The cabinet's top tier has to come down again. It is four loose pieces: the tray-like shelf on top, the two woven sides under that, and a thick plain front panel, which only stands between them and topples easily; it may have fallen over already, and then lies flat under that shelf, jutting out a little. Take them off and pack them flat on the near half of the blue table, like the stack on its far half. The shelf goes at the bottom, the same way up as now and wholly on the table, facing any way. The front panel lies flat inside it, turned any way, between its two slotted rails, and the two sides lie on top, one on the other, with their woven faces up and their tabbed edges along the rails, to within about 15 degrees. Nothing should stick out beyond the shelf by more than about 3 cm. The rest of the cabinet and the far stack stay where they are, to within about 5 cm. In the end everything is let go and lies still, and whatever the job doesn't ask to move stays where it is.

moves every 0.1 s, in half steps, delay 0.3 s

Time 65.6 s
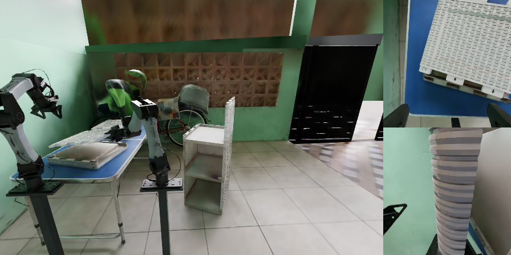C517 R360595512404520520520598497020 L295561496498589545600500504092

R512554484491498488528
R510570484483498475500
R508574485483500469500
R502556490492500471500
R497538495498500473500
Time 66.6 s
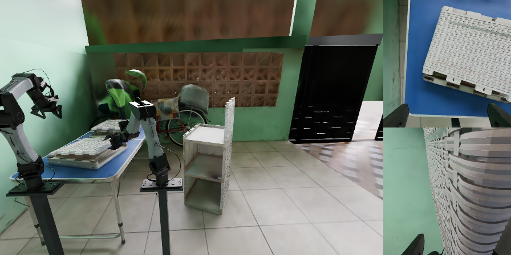C517 R359608510410542515540591488056 L295561496498589545600500504092

R568518489502502490500
R583514480500500490500
R589506482500500492500
R586500477
R586470473501500494512
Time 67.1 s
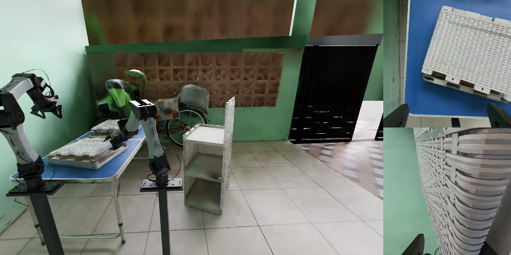C517 R364609510414548516547588489056 L295561496498589545600500504092

R590450474500500490512
R595450481507504489506
R594460491514506491500
R592484493515506487500
R599512488510508482500
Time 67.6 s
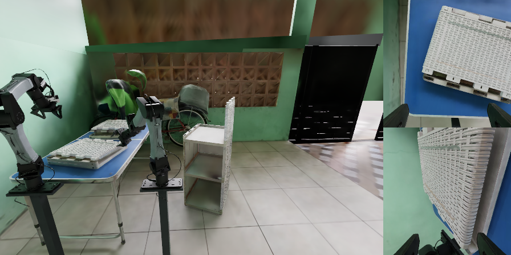C517 R379597509415549520548587490067 L295561496498589545600500504092

R601522489510510482500
R603524491513512480500
R602526493515512481500
R602530493515514481500
R602536493513514478500
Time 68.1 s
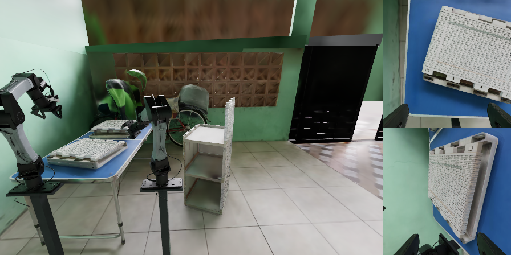C517 R398587511420548535551586500067 L295561496498589545600500504092

R603540491511514478500
R602542493513516478500
R601542491511516478500
R599544488511516478500
R599544490511516478500
